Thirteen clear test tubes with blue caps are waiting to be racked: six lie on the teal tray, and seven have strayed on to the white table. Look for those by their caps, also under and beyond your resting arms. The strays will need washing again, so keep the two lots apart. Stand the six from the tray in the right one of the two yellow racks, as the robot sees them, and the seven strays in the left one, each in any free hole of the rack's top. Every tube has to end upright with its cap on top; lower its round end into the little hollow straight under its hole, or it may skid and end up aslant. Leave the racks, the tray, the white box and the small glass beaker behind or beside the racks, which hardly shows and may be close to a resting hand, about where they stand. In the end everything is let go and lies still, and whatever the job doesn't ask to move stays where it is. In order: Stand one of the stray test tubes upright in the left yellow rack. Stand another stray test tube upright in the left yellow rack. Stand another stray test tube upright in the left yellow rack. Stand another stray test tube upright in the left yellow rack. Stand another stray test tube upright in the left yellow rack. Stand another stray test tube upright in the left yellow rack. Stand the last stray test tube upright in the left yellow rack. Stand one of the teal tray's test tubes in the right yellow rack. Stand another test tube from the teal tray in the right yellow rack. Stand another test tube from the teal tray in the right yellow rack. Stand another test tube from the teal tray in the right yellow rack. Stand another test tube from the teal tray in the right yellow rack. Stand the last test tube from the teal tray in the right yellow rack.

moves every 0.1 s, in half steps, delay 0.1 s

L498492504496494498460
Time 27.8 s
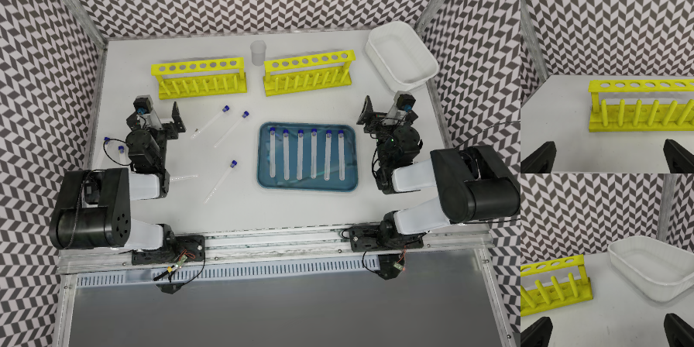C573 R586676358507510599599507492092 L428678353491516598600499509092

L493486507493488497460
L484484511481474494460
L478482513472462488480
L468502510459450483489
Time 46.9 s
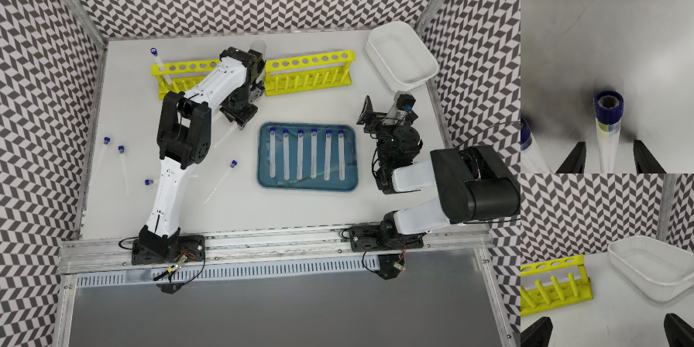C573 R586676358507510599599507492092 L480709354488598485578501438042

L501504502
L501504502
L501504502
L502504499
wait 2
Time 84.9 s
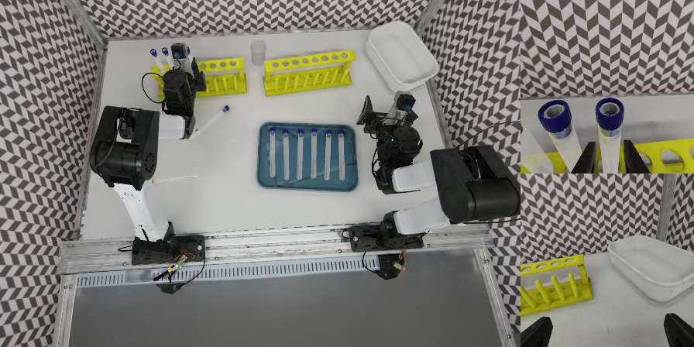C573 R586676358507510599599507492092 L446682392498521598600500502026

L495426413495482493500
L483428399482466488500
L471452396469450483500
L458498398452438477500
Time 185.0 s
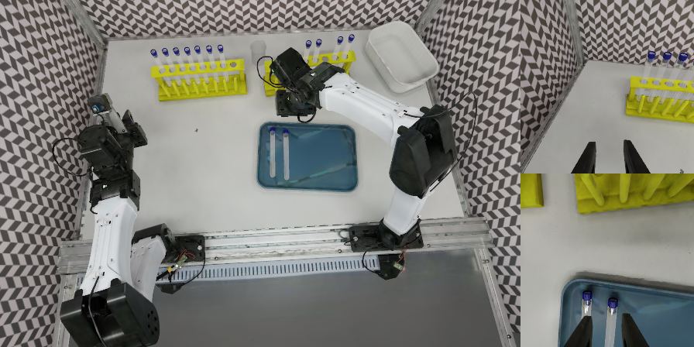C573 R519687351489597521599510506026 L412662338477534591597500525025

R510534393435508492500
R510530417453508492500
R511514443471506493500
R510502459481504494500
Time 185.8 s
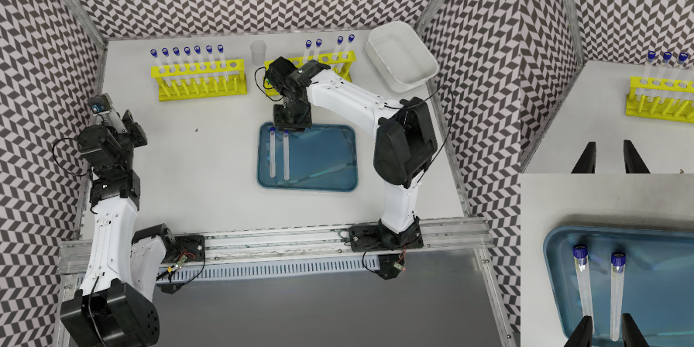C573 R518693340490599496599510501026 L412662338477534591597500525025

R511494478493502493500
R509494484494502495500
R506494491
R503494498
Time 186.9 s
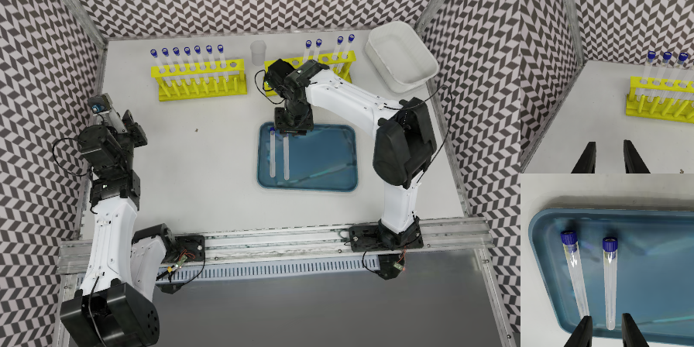C573 R520693337493599492600507499026 L412662338477534591597500525025

hold
R501512502499500498513
R501522502498500497513
R502546503494500495508
R503568505490500492500
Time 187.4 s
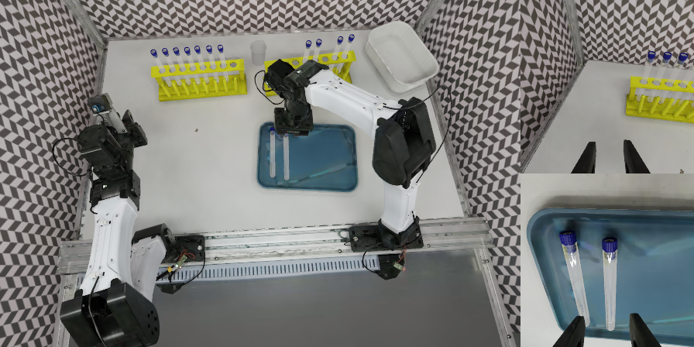C573 R520695337494599491600506499038 L412662338477534591597500525025

R503574505490500492500
R503570505490500492500
R501550504494500495500
R501538504
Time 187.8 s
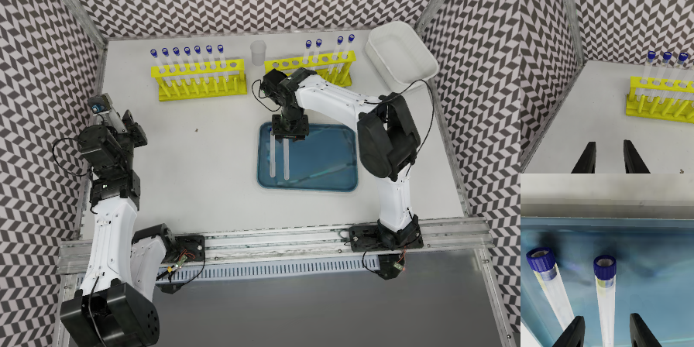C573 R520706337499599485600501499038 L412662338477534591597500525025

R501520504
R502510506
R502506503
R504506502
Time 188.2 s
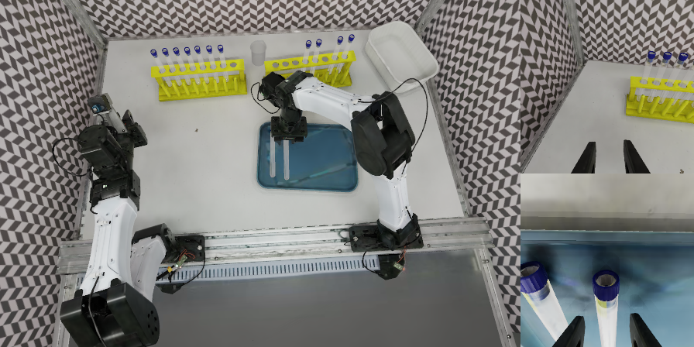C573 R519707338499599485600501499038 L412662338477534591597500525025

R506506501
R506506501
R504506499
R504506499
R506506498
R506506498
R505506497
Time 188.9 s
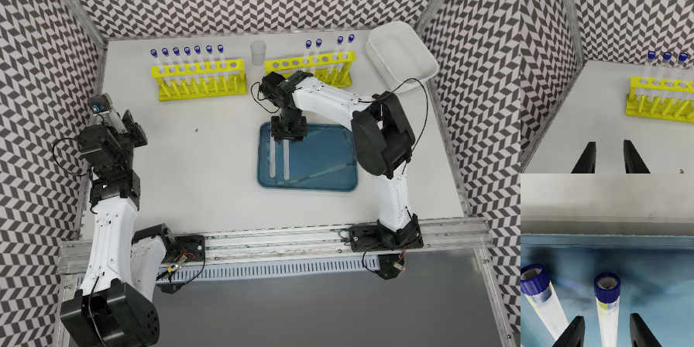C573 R519707338499599486600501499038 L412662338477534591597500525025

R504506495
R502504496
hold
hold
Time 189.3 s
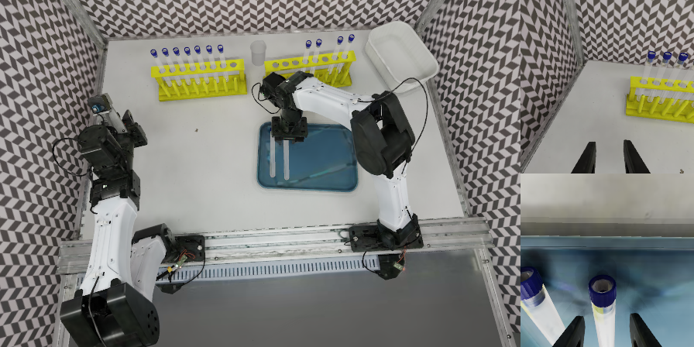C573 R520708338499599485600500499038 L412662338477534591597500525025

hold
hold
R500498500500500500462
R500498500500500500462
R500498500500500500482
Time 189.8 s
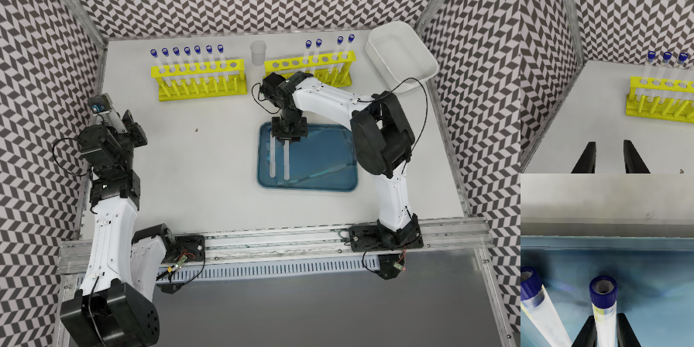C573 R520708338499599485600501499015 L412662338477534591597500525025

R500500500500500500485
R498476504503500500485
R497456507506498501485
R497414517515498504490
R495376528526496506490
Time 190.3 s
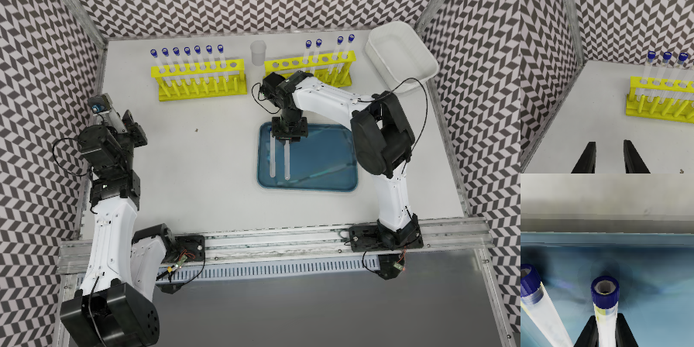C573 R520707338500599484600500499015 L412662338477534591597500525025

R493346566556494510490
R491328599582492513490
R491328623606492516490
R489336635619492517490
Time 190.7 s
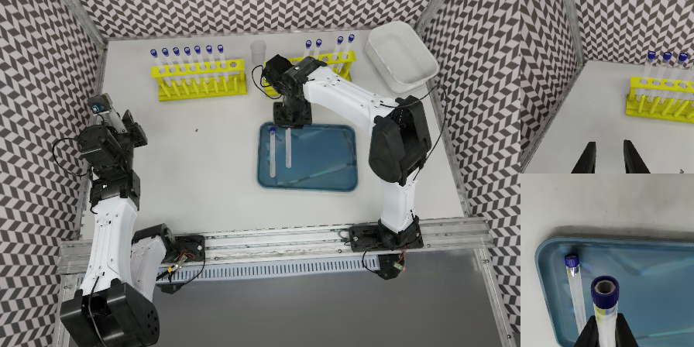C573 R520687347494599512600505503015 L412662338477534591597500525025

R496348634624494516490
R500346639626496516490
R504342634626498519490
R506328630625500522490
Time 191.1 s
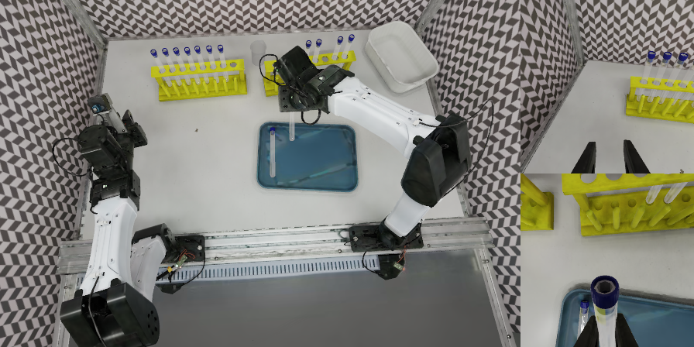C573 R521674361488581557599506513015 L412662338477534591597500525025

R508332619618500522490
R514336610614500523490
R516344596607500523490
R517348581601498522490
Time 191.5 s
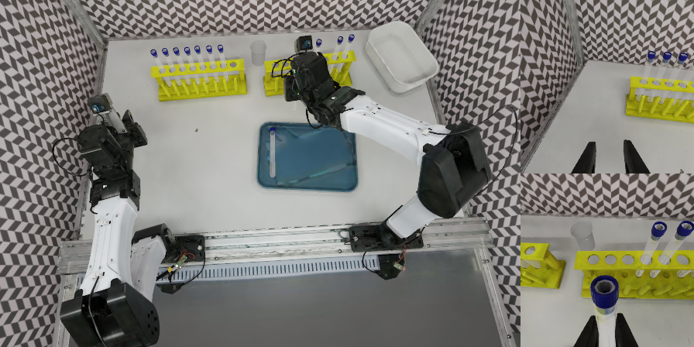C573 R524666375482550584598503520015 L412662338477534591597500525025

R508354575587496520490
R498372570573496517490
R487416558549496510490
R481454543529496507490
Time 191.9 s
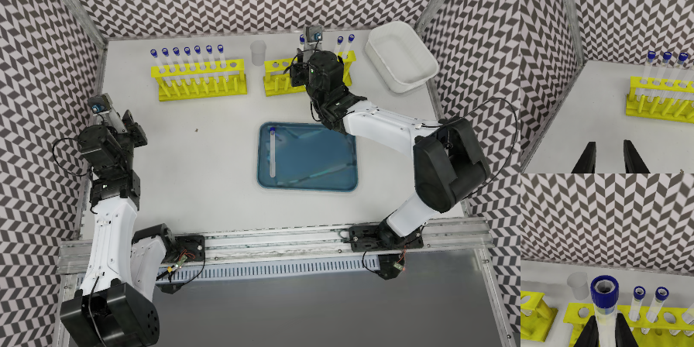C573 R526658385479525595598499521015 L412662338477534591597500525025

R482450527522496507490
R488436518521498512490
R493428515522500514490
R495428513522500514490
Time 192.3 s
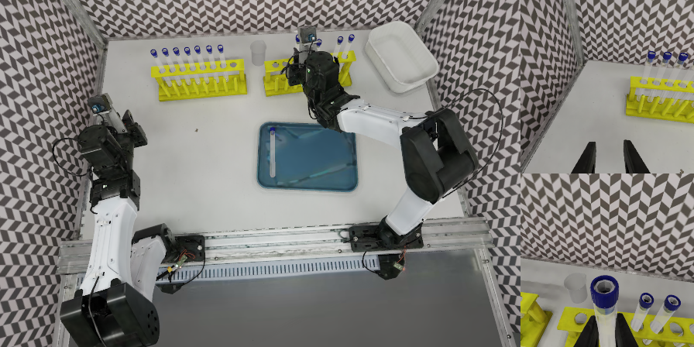C573 R524660387478525594597496523015 L412662338477534591597500525025

R496432512520500515490
R496434512519500513490
R497440510518500512490
R497454507514500510490
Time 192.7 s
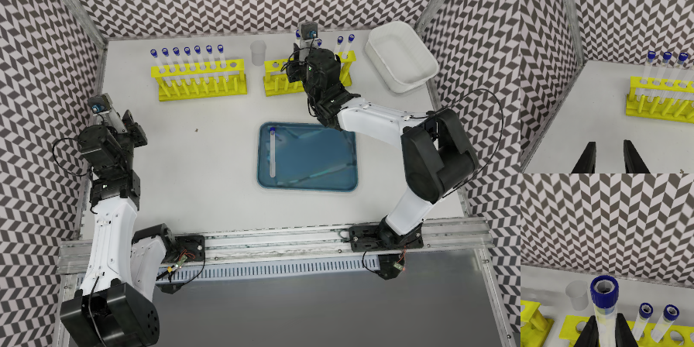C573 R524655389478519596597498523015 L412662338477534591597500525025

R498472501509500506490
R500484500
R502492499
R500496497
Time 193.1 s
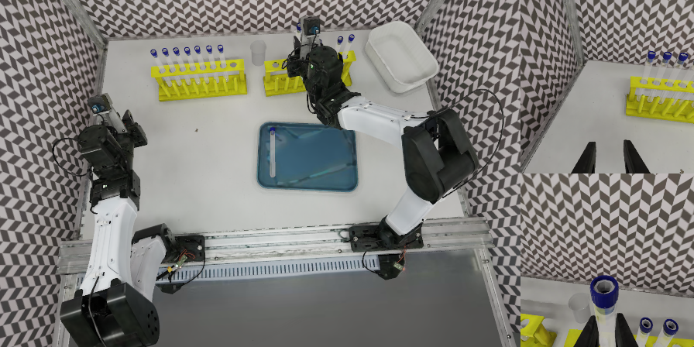C573 R523652389477515596597500523015 L412662338477534591597500525025

R500496497
hold
hold
hold
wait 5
